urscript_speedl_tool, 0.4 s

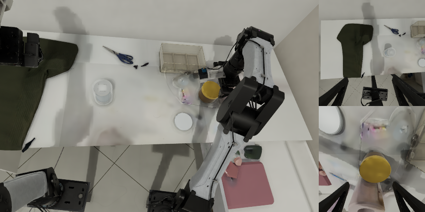R 348 600 416, -1 100 -2, -9 2 100, 93. L -250 381 291, 0 88 47, 100 -2 3, 93. Camera 699, 16 88 45, 98 -18 0

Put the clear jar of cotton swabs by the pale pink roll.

speedl(in_tool([0.000, 0.000, 0.000, 0.00, 0.00, 0.00]), a=5) # right
rq_move(0) # right
speedl(in_tool([0.000, 0.000, 0.000, 0.00, 0.00, 0.00]), a=5) # left
rq_move(0) # left
